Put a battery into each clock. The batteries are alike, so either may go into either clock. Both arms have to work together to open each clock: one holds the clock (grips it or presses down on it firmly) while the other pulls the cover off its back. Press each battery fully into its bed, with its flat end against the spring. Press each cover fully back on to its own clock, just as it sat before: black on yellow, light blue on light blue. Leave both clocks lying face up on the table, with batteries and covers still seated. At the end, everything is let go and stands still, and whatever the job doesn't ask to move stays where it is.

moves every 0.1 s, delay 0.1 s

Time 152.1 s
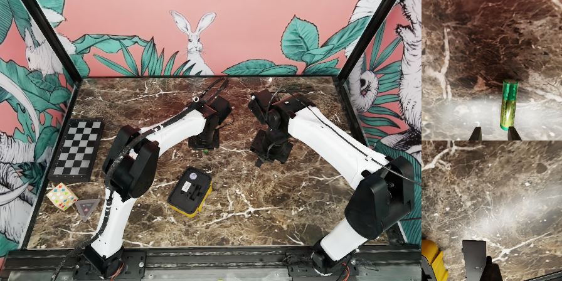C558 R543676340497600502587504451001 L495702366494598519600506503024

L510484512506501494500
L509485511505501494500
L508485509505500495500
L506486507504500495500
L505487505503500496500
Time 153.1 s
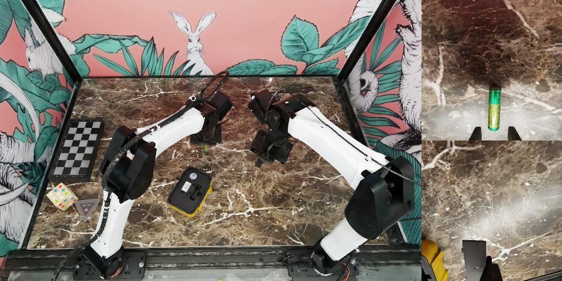C558 R543676340497600502587504451001 L498697370500597526600500501024

L498506498
L498506498
L498506498
L499506498
L499506498
L499505498
L498505499
L499504499
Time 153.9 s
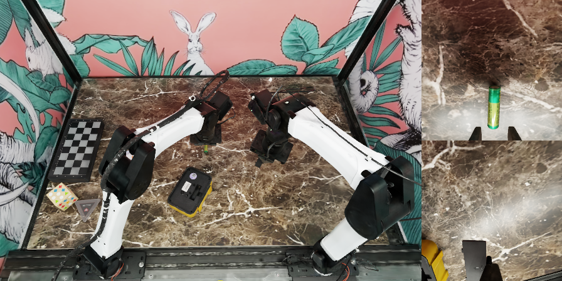C558 R543676340497600502587504451001 L498698369500597525600500501024

L499503500
L500502500
L500502500
L500502500
L500502500
L500502500
L500502500
hold
L500502500
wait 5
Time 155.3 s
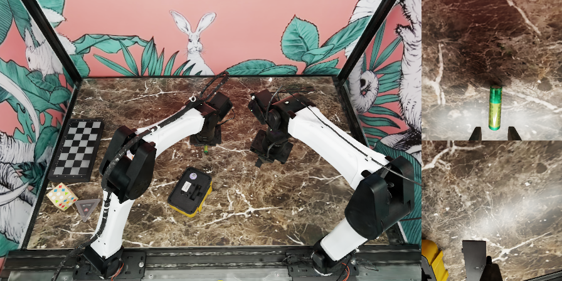C558 R543676340497600502587504451001 L498699369500597525600500501024

hold
L500503503
L500506505500501499500
L501513505500503499500
L502519505501504498500
L500521505500503499500
L498521504
L498516504
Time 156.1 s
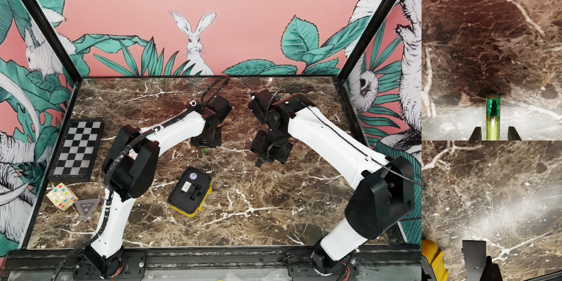C558 R543676340497600502587504451001 L499704370500597525600500499024

L498511502
L498506501
L499504501
L498504500
L498504499
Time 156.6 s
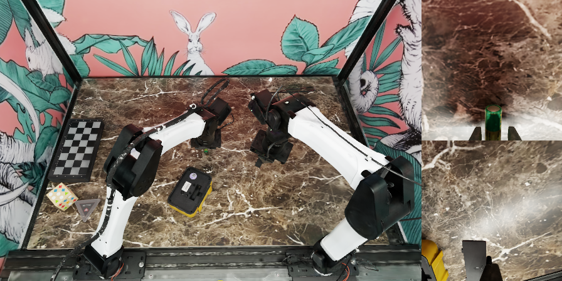C558 R543676340497600502587504451001 L499707371501597525600499499024

L497504499
L497503499
hold
hold
hold
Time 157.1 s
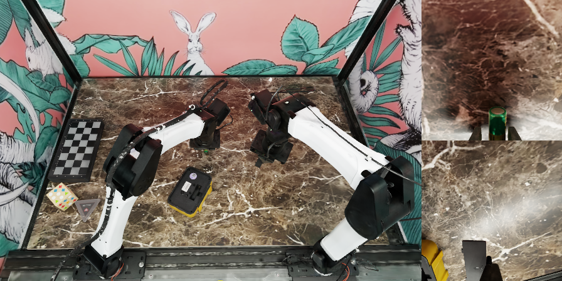C558 R543676340497600502587504451001 L498708371501597524600499498024

hold
L500499500500500501494
L500499500500500501494
L500499500500500501488
L500499500500500501490
L500499500500500501492
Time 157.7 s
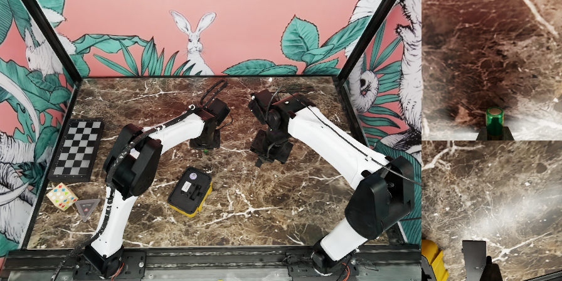C558 R543676340497600502587504451001 L498708371501597524600499498014

L500499500500500501493
L501499500500500501495
L500499501500500500495
L499495499499500501504
L497492497
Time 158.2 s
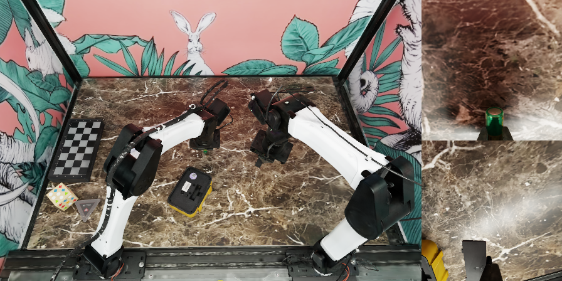C558 R543676340497600502587504451001 L498708370501597524600500498013

L499476495499501501500
L500461495
L500440485501505499500
L499425474502509498500
L496427451503517497500
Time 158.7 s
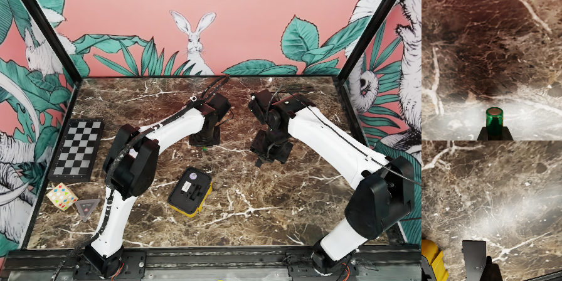C558 R543676340497600502587504451001 L497700369499598521600502497013

L496435435504522496500
L492456420503526496500
L491473417501527497500
L492492422501526496500
L494503427502525495500
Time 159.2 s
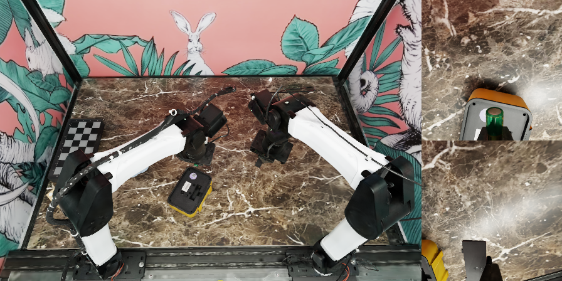C558 R543676340497600502587504451001 L492682341505598522595502470013

L498523449503518494500
L503537470503512494500
L507531491503506494500
L508519498502503494500
L512505502503502493500
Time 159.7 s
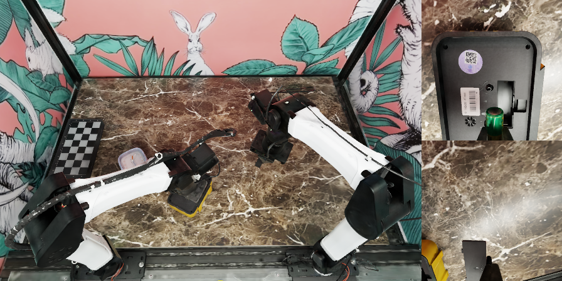C558 R543676340497600502587504451001 L487693323507598519588503453013

L510501500502502494500
L507501498501502496500
L505501497500502497500
L505501496500502497500
L504501496500501497500
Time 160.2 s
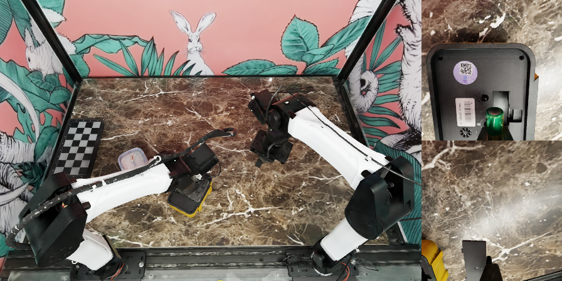C558 R543676340497600502587504451001 L489694324510597521588501453013

L504501496
L503499498
L502497500
L501497500
L500497500
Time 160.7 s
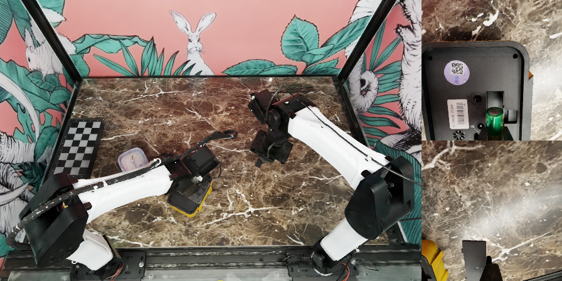C558 R543676340497600502587504451001 L490695323512597520587500451013

L500497500
L500497500
hold
hold
hold
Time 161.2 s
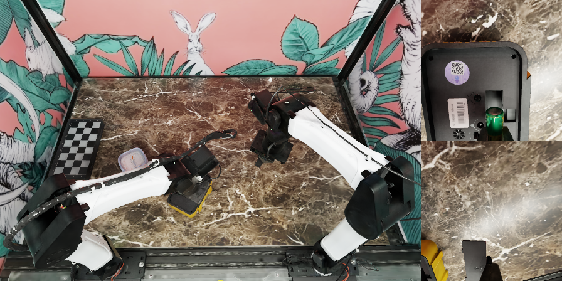C558 R543676340497600502587504451001 L490694323513597521587499451013

hold
L501502502
L502504503501499500500
L503507504
L503511505500498500500
L501513503
L499514502499498502500
L498512501499499503500
L498510501499499503500
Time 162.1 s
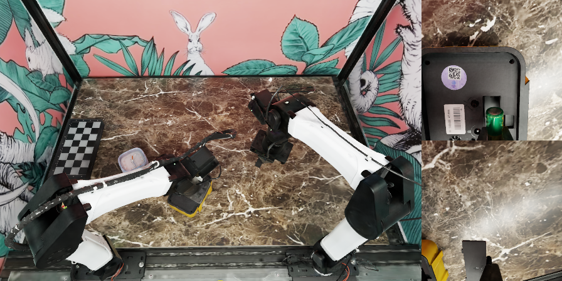C558 R543676340497600502587504451001 L491695324514597522588498452013

L499508502
L499508502
L499508502
L499508502
L499506502
L500502502
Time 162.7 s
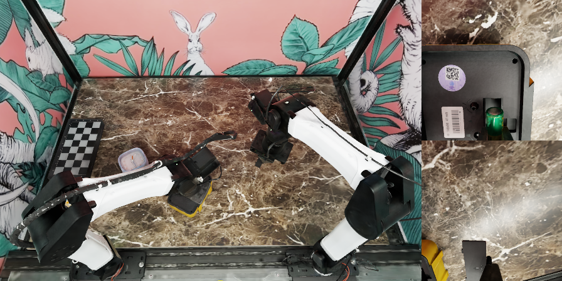C558 R543676340497600502587504451001 L490697324512597521588499452013

hold
hold
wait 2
L501501501
L502502501
L502503500
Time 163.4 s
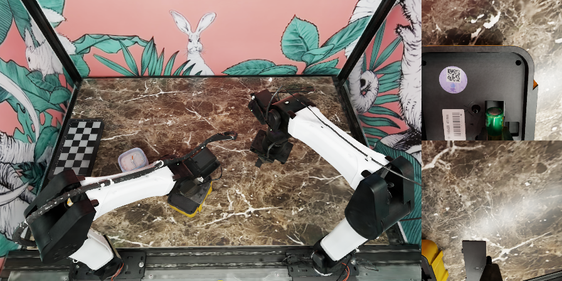C558 R543676340497600502587504451001 L490698324511597521588500453013

L501503499
L500502499
L499502499
L499502498
L498502498
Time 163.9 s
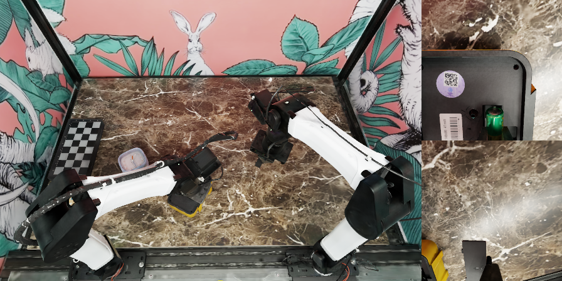C558 R543676340497600502587504451001 L491698325512597522588500453013

L498502498499500500514
L498503498499500500506
L498502498
L498502498
hold
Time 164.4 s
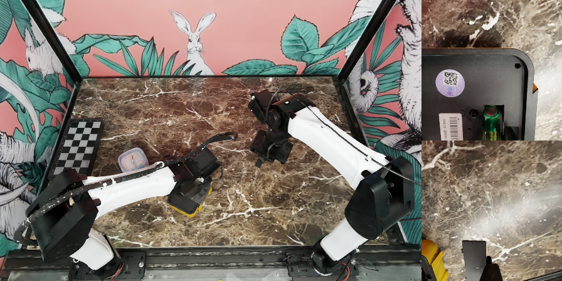C558 R543676340497600502587504451001 L491699324511597522588500453019

hold
hold
L499495499499500500500
L497492497499500501500
L498482497499501501500
L499471497499502501500
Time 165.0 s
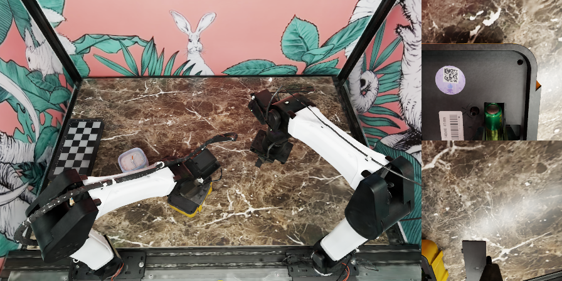C558 R543676340497600502587504451001 L490699324510597520588501453019

L501470497498523502508
L501474495496544504508
L498486493495561508505
L495492495495569511500
L495497496495574512500
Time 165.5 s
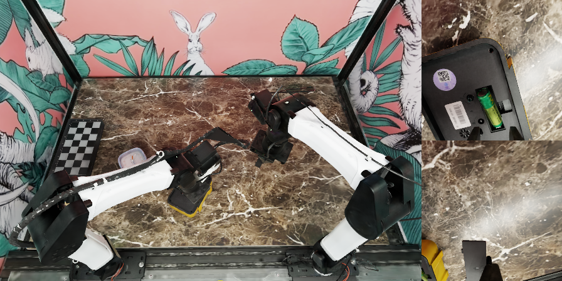C558 R543676340497600502587504451001 L490692323512598513565503424026

L494500496495578514500
L496501497496576513500
L499500499496573511500
L501498500497558508500
L501498499497546506500
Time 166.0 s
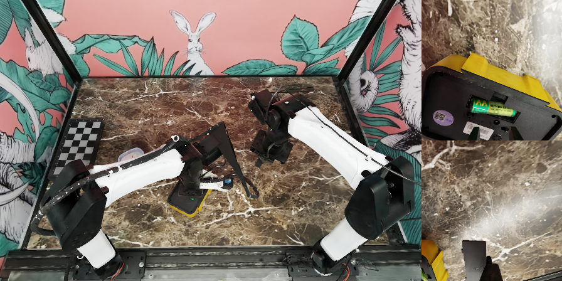C558 R543676340497600502587504451001 L490693323503600503484503401026

L499497498497529504500
L498497499498517503500
L498497499498509502500
L498497499498505502500
L499497499499503502500
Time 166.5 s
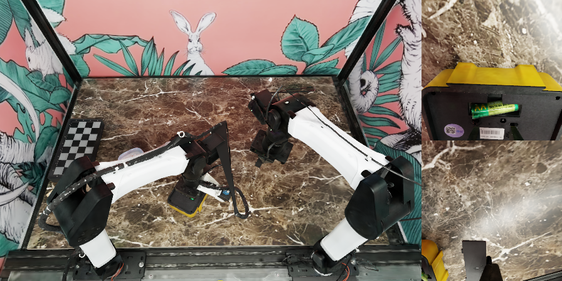C558 R543676340497600502587504451001 L490693323501600501456501410026

L499498500499503502500
hold
hold
hold
hold
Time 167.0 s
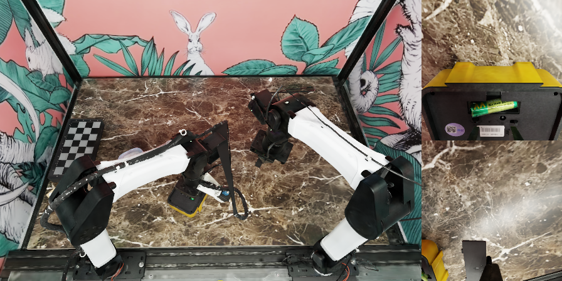C558 R543676340497600502587504451001 L489693323499600500453500412026

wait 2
L502503501500499499500
L503506502501499498500
L503508501
L502510500
L500510499
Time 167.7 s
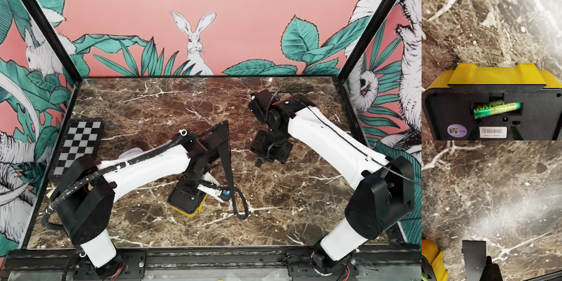C558 R543676340497600502587504451001 L490693324500600501453501412026

L499508498
L500506498
L499506498
L499506497
L499506497
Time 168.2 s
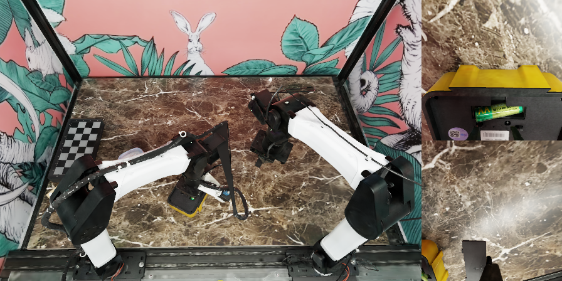C558 R543676340497600502587504451001 L490694324501600501453502412026

L499505498
L500503499
hold
hold
hold
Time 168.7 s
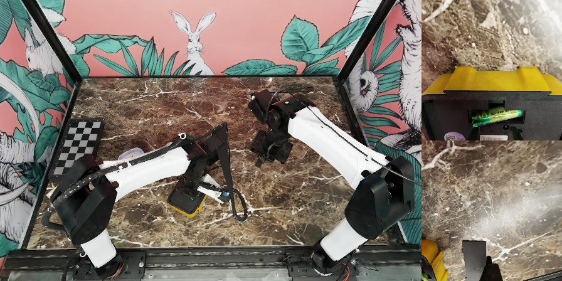C558 R543676340497600502587504451001 L490695324500600501453501412026

hold
L500501499
L500502498
L500504498
L500506498
L501508498
L501510499
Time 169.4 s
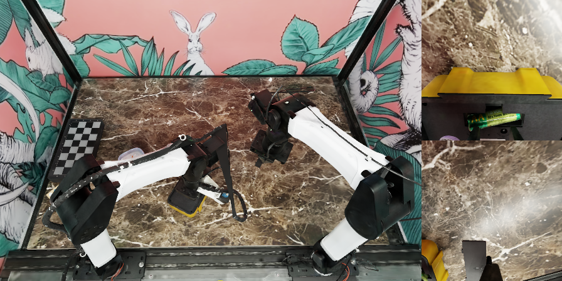C558 R543676340497600502587504451001 L489697323500600501454501411026

L502510500
L503509500
L501510499
L500510498
L500509498
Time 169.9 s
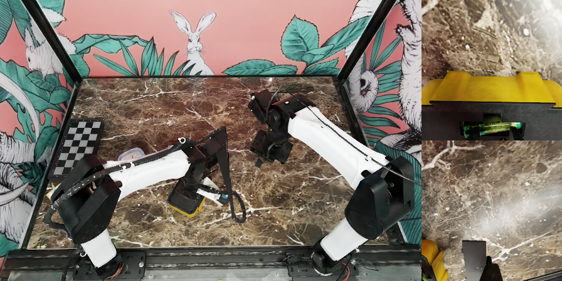C558 R543676340497600502587504451001 L489699323500600501454501411026

L500508498
L499509497498501501500
L498510497
L496514495497501503500
L495517493496501504500
L494518493496501504500
L493519492495501504500
L493518492496501504500
L494514493496501504500
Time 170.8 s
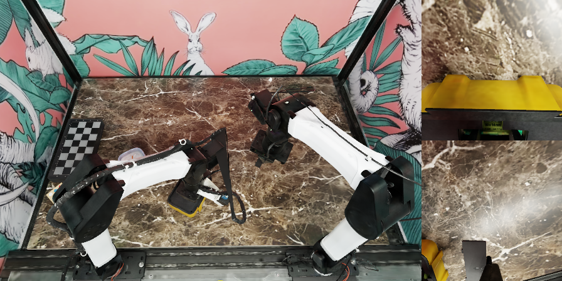C558 R543676340497600502587504451001 L489701323500600501454501411026

L494511493496501504500
L493508493496501504500
L496500495497501502500
L498491497498500501500
L498482499
L498474500
L501473503
L501476503
L500483501
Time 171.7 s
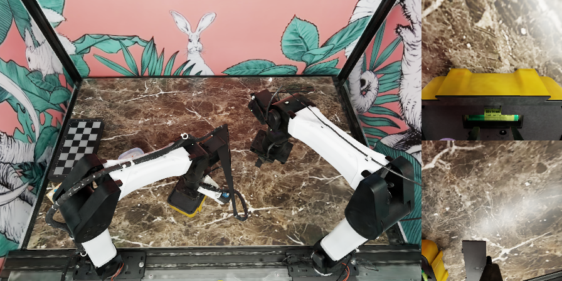C558 R543676340497600502587504451001 L490696323499600499454499411026

L499487501
L500489501
L501489502
L502489502502500497500
L502489503502500497500
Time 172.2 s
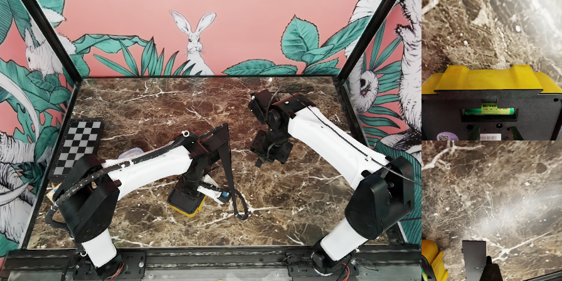C558 R543676340497600502587504451001 L489695323497600498454497411026

L502490503502500497500
L502490502502501498500
L501493502
L500497501
hold
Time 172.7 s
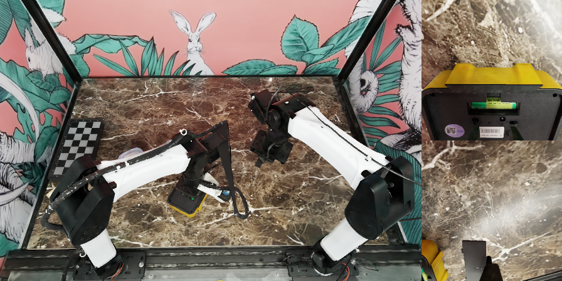C558 R543676340497600502587504451001 L490693323500600500454500411026

hold
hold
L492498506500497500500
L485495513499494501500
R493501498 L468487530499485501500
R486502497 L456481544499479500500
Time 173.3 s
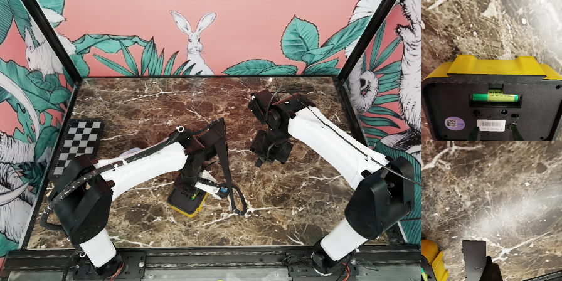C558 R542676340497600502587504451001 L487692326499600499457499410026

R470504492 L446480555500474500500
R459506490 L442483558500473500500
R449510489 L443492556498474501500
R446512491501503500500 L445502554496475502500
R445515491501504500500 L459511540495481502500
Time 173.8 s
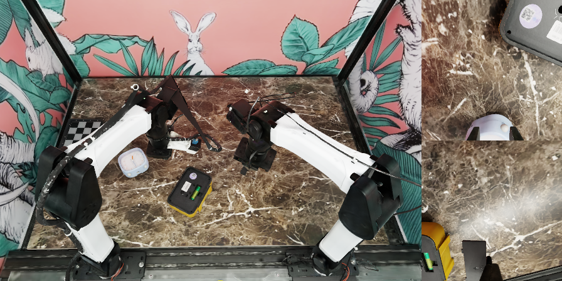C558 R529677333497600501589503455001 L464682351502600504494504400026

R445516491502505500500 L471513527495486501500
R446519491502505500500 L487511511496493501500
R447522492502505500500 L497509503496497501500
R448524493502505500500 L501510499496498501500
R448526493502505500500 L501510499496498501500
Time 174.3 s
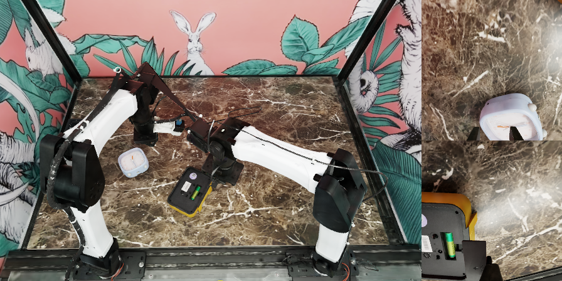C558 R507684326497600500590503456001 L454683360500600503509502400026

R457526495502504499500 L502510500497498501500
R467526498502504499500 L501511501497498501500
R483521502502503499500 L501509501
R493517505502503499500 L501505501
R497511506502502499500
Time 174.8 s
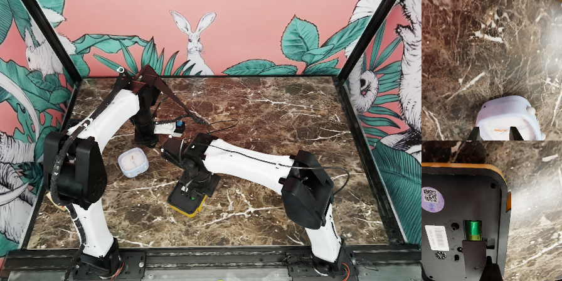C558 R493692322497600500589503455001 L454685360499600499510499401026

R499510505
R501510504
R501510504
R501510504
R501510504501501498500
R501508503
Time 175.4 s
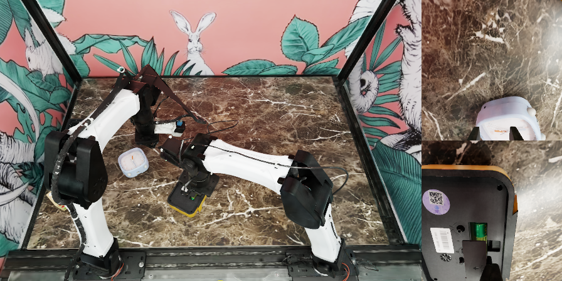C558 R492693323496600501589504454001 L454685360499600499511499401026

R501505503
R502503501
R502503500
R502502500
R502501500
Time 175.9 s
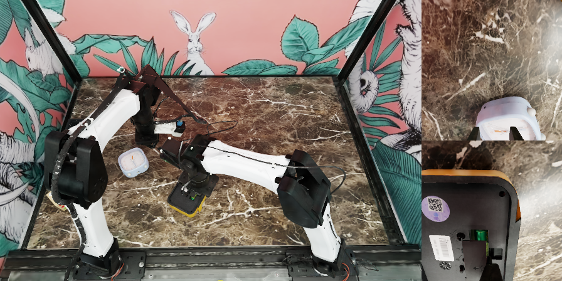C558 R492694323497600502589504454001 L454685360499600499511499401026

hold
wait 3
R499500499
R498502498
R498503498
R498505498500499499500
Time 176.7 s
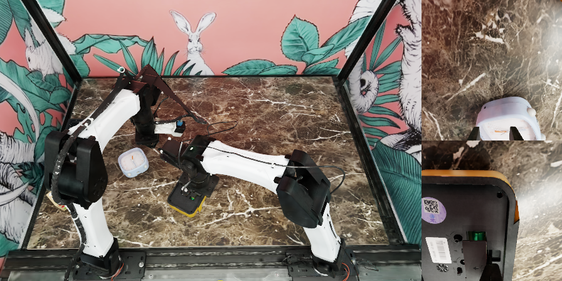C558 R493695323497600501588503454001 L454685360499600499511499401026

R498504498
R498503498
R498501498
R497500498
R497501499
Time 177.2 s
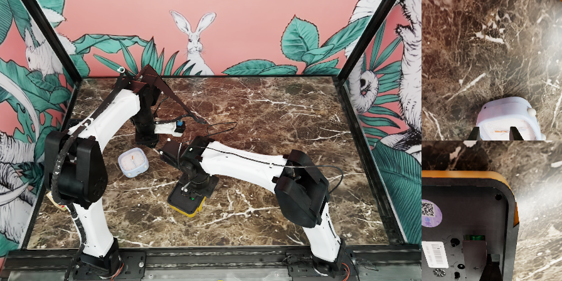C558 R493696323498600501589502454001 L454685360500600499511499401026

R497502500
R498504501
R498506501
R499508501
R501511500
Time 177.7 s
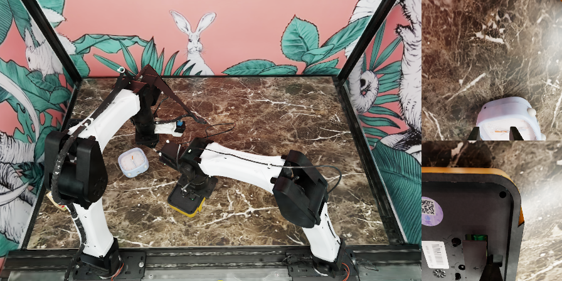C558 R492697323498600501589502454001 L454685360500600499511499401026

R501510500
R502509500
R502506500
R502505500
R502505500
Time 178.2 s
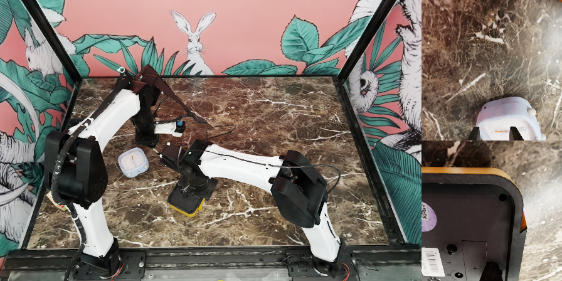C558 R492699323498600502589503454001 L454685360499600499511499401026

R502505500
R502505500
R502505500
R502505500
R502505500
R502505500
R502505500
R502505500
R502505500
R502505500
R502505500499500499511
R502505500499500499511
R501505500500500500508
R501505500
R501505500
R501504500
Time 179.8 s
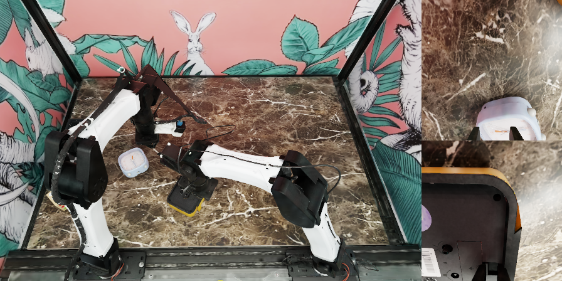C558 R492699322498600502589503454010 L454685360499600499511499401026

R501504500
R501504500
R502503499499500499500
R503501499
R503497499
R503492499499500498500
R503483498
R503474499
R501472499
R500474500500500500500
